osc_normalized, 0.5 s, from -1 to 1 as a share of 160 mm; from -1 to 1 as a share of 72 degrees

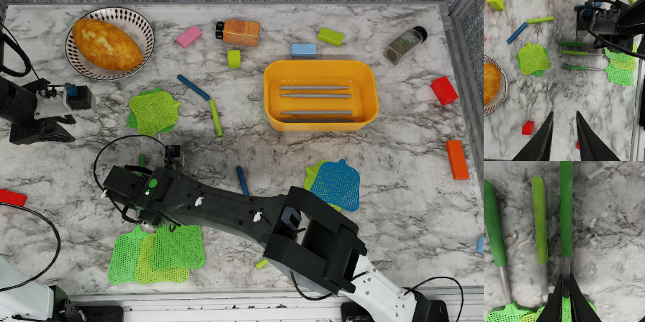R 231 110 14, 26 0 -96, 2 -100 1, 8. L 331 292 171, 3 -41 -91, -100 -8 0, 31. Camera 6 -4 850, 36 -2 -93, -2 -100 2

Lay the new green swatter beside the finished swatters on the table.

[0.001, -0.008, 0.002, -0.002, -0.003, -0.001, 0.56, 0.000, 0.000, 0.000, 0.000, 0.000, 0.000, 0.30]
